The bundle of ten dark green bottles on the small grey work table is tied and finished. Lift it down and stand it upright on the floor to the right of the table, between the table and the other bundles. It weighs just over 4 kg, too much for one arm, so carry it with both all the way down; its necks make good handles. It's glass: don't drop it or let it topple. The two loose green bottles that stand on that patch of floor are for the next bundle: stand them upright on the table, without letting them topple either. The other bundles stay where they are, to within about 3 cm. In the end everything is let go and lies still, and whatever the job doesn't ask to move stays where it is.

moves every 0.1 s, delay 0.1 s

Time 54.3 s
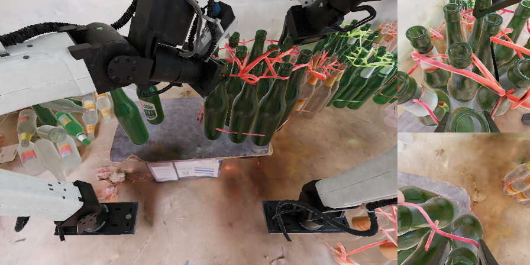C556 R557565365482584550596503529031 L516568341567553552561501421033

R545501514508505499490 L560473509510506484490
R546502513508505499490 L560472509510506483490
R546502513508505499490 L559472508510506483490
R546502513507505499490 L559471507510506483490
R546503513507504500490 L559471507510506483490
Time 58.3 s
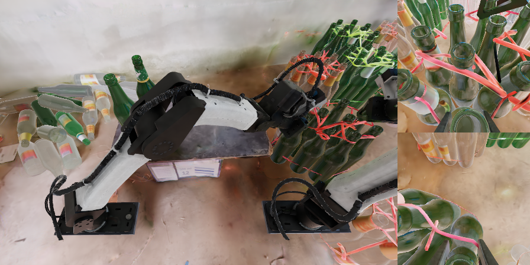C556 R632617349509584553599499486031 L585621343584549523528496404032

R499543514508494502490 L506529495506501490490
R498542512507494502490 L504530494505501491490
R496544511507494502490 L503533493505501493490
R495537510507494502490 L502526492505501493490
R494536509506494502490 L500526492505501494490
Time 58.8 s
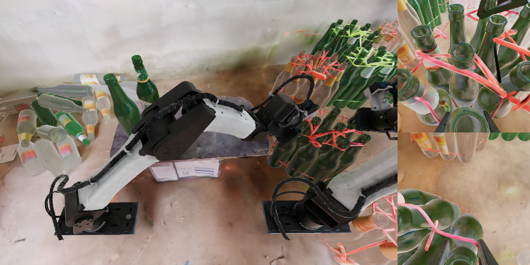C556 R633628349508584553599499486031 L586632344584550523528496404032

R494533508506494502490 L500525492504501494490
R493534508506493502490 L499527492504501495490
R493535508505493502490 L499528491504501495490
R492538506504493503490 L497532491504502497490
R490540504503494503490 L496536490504502498490
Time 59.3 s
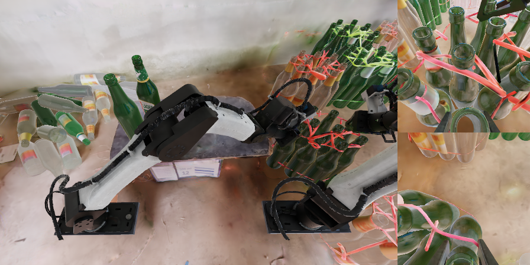C556 R633630350509584554599498486031 L586633344584549524529496404032

R489541503503494503490 L495539489503502499490
R488543502502493503490 L494542488503502500490
R487545501501493504490 L493544488503503501490
R487547501501493504490 L492547488502503502490
R486547500500493504490 L491548487502503503490
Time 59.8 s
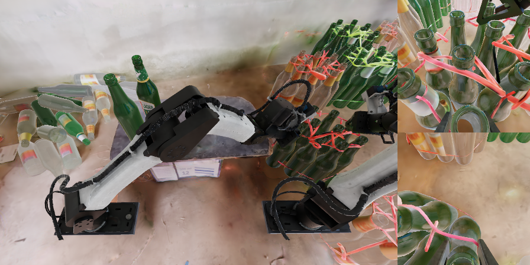C556 R634631350510582556599498485031 L587633344585546525529497404032

R486546499500493504490 L491547487501503503490
R486545499500493504490 L490547487501503504490
R486545499500493504490 L490547487501503504490
R486545499499493504490 L490547487501503504490
R486545499499493504490 L490547487501503504490
R486545499499493504490 L490547487501503504490
R485545499499493504490 L490547487501503504490
R485545499499493504490 L490547487501503504490
R489532499500495503522 L492534490500502503525
R493520499500497502522 L495522494500501502525
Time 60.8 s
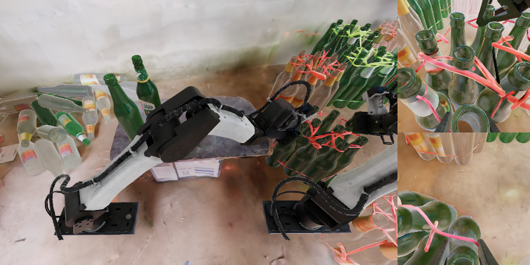C556 R635631351510582557599498485032 L588633345586545525529497404033

R496509498500498501519 L496511497500500502521
R479523478489500511500 L483541496494498515500
R458568463478499524500 L473601492488498529500
R448606457471498533500 L470652491483498539500
R445628455467498537500 L470684490480498544500
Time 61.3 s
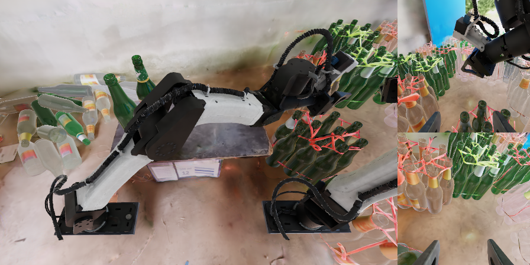C556 R648598363533554577594472479051 L596585347596503528528505404056

R445630454467498537500 L471690490479498546500
R445630454466497537500 L471690490480498546500
R445630454466497536500 L471690491480497546500
R446629455467497536500 L471688490480497545500
R447622456469498534500 L471681491481498544500
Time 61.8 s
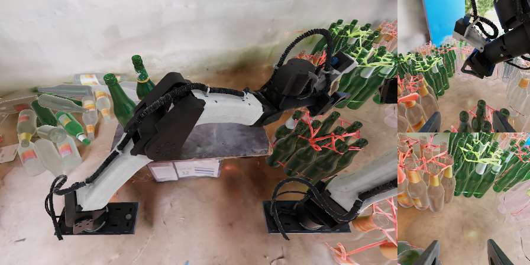C556 R647601362531557576595475480051 L596587347596506527527504404056

R452607460472498531500 L472666491482498540500
R459584465477499526500 L473639492485498535500
R468561472482500521500 L476605492488498528500
R474544477486501517500 L481571494492498520500
R480529482489501513500 L487542496495499513500
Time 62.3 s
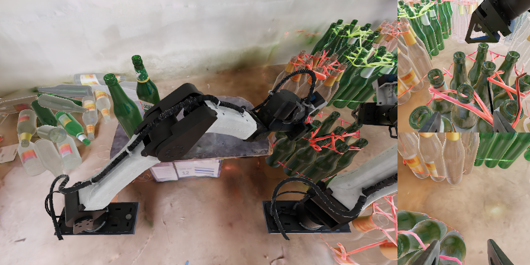C556 R639624355517575564598490486051 L591623345590535526528499404056

R485519487492501510500 L492523497497500508500
R489508488494501507500 L492509497498500505500
R491499489496500505500 L489501496498500503500
R493483487498500503500 L483487495
R494469486 L480466494
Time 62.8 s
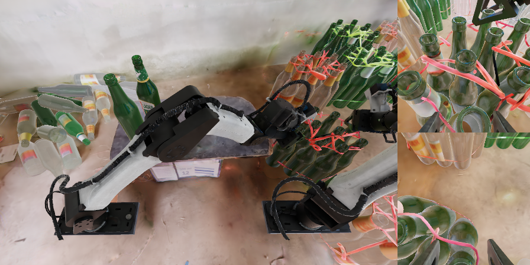C556 R635629351511581557599498485051 L586634343585546524529497404056

R496450488 L482435495502501496500
R498453495503499498500 L494426499504501492500
R499447498503499498500 L495419501504501491500
R498446500503498499500 L495423501503501492500
R497439500502498499500 L492427500502501495500
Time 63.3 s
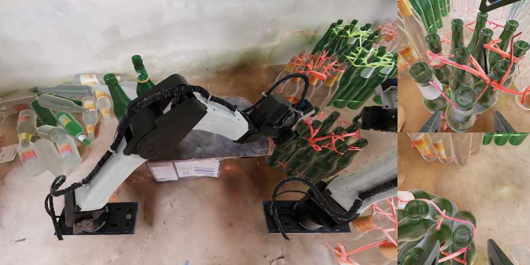C556 R634619346510583555599498484051 L580625340585548524529497404056

R498439502503498499500 L496430501502501496500
R495446502503499499500 L498434501501501496500
R493464500 L500446502502501495500
R492476499 L501453502502501495500
R494480501503499500500 L502457502502501494500
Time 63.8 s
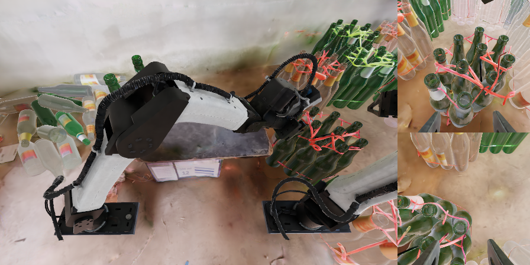C556 R635606346510583555599498484051 L578614340584549524529497404056

R497479503504499499500 L502457503503501493500
R499478504505499498500 L504454503503501492500
R500479505505499497500 L504453504503501491500
R499484504504499498500 L504456504503501492500
R499492503 L504465503503501493500
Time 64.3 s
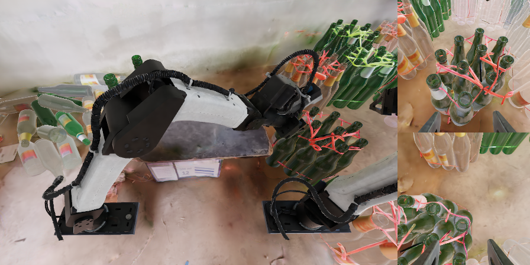C556 R634602345511582556599497485051 L578610340584548524530497405056

R498499503 L503483500501501496500
R499502502 L501501497
R499502501 L501510496
L501510497
R500502501 L501510497
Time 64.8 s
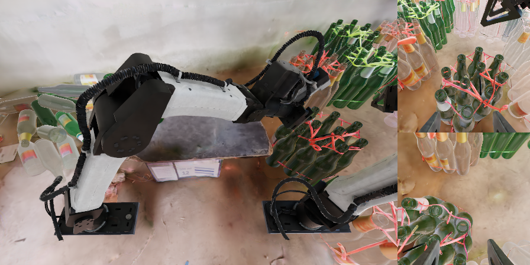C556 R634600346511581558599497485051 L578601342587543526530498404056

R500502501 L500510498
R500502500 L500510498
L500509498
R500502500 L500509499
R500502500 L500509499
L500509499
L500509499
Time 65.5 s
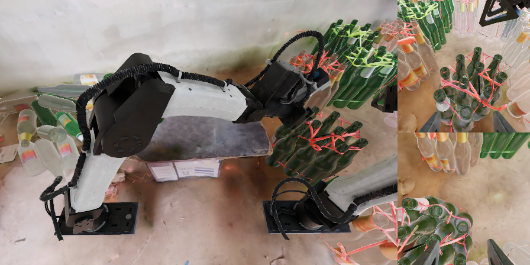C556 R634600346511581558599497485051 L579601341587543525529497404056

L500508500
L500506501
L500506501
L500504500
L500502500
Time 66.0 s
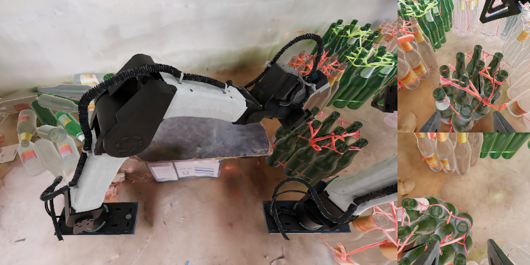C556 R634600346511581558599497485051 L578603341587543525529497404056

hold
hold
hold
hold
hold
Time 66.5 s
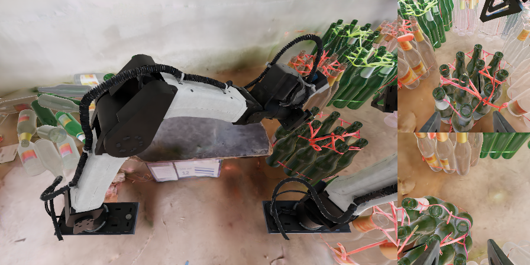C556 R634600346511581558599497485051 L578603341587544525529497404056

hold
hold
hold
hold
hold
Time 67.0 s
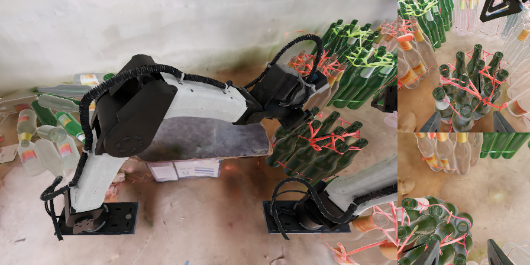C556 R634601346511581558599498485051 L578603341587544525529497404056

hold
hold
hold
hold
hold
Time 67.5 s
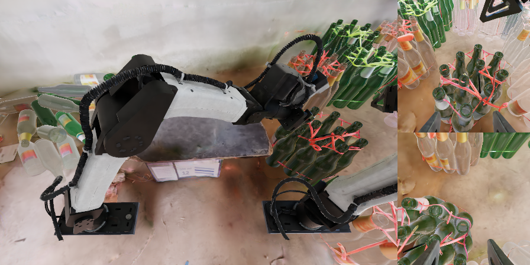C556 R634601346510581558599498485051 L578603341587544525529497404056

done
